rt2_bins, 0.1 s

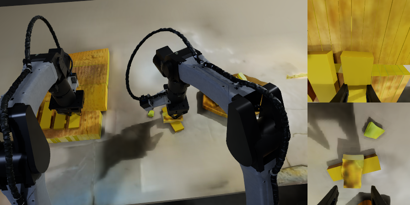R 391 -92 61, 1 0 -100, 100 3 1, 51. L 423 248 55, -1 0 -100, -4 -100 0, 29. Camera 23 22 707, 53 -6 -84, -12 -99 0

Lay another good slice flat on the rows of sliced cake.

0 128 128 128 128 128 128 115 128 128 128 128 128 128 178
